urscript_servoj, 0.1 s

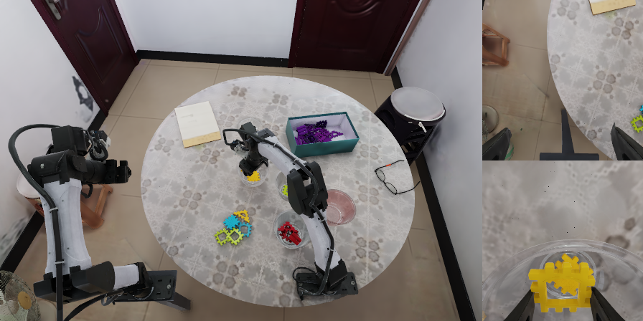R joints 28 133 116 -63 -3 -20, 433 -67 66, 13 15 -98, 74 -67 0, 50. L joints 13 77 99 -85 7 10, 271 356 319, 47 -1 -88, 2 -100 3, 92. Camera -136 -34 980, 56 0 -83, -2 -100 -2
servoj([0.4874, 2.3300, 2.0270, -1.0934, -0.0601, -0.3425]) # right
rq_move(116) # right
servoj([0.2328, 1.3458, 1.7341, -1.4896, 0.1289, 0.1803]) # left
rq_move(0) # left

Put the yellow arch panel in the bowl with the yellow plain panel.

servoj([0.4710, 2.3464, 1.9820, -1.0574, -0.0563, -0.3530]) # right
rq_move(151) # right
